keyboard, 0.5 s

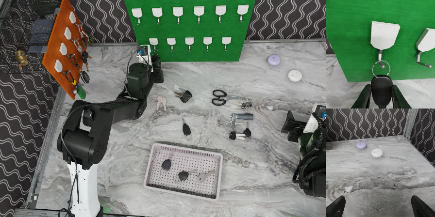R 366 781 343, 22 33 92, 97 4 -25, 90. L -117 760 588, 23 28 93, 97 -16 -19, 29. Camera 868, -10 89 45, 99 11 0

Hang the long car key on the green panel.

L> a1 f1 s1 z13
